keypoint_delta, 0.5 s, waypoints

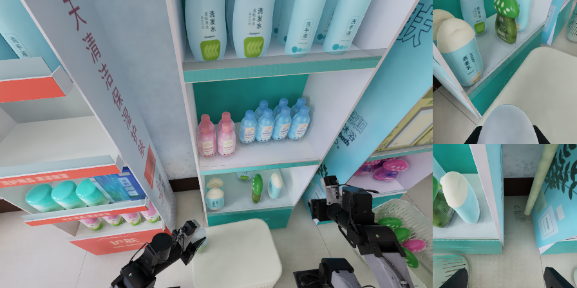R 359 682 334, -7 67 74, 100 0 9, 73. L -87 740 235, 66 46 60, 67 -1 -74, 42. Camera 884, -2 73 68, 100 3 0

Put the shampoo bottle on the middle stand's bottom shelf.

R500500500495500499504500500 L500469499474493534530492472
